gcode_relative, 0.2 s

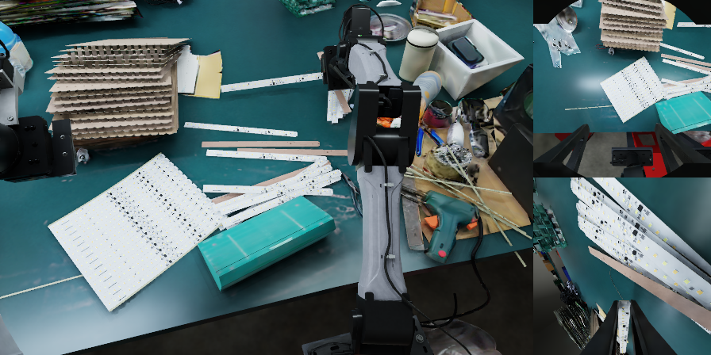R 644 -327 49, 66 5 -75, -75 6 -66, 17. L 274 231 310, 49 0 -87, -2 -100 -1, 92. Camera -108 7 717, 57 -13 -81, -23 -97 -1

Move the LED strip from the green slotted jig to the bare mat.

T1 G91 G1 X-0.3 Y0.3 Z-1.7 A0.0 B0.2 C0.0 S10.3
